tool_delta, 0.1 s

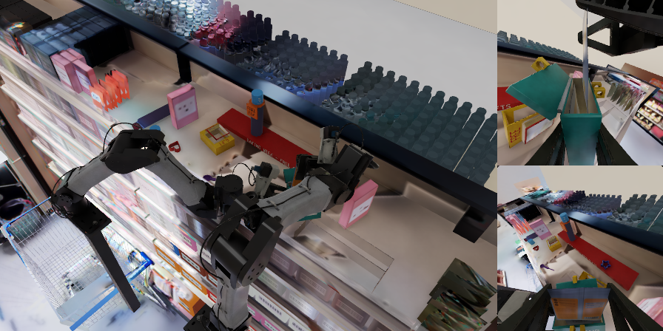R 168 768 689, -19 43 88, 97 20 11, 77. L 120 874 646, 98 2 19, 19 -36 -91, 36. Camera 1023, 0 75 66, 100 0 0

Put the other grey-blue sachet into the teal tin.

R498503501498499499495 L504502500499501500464
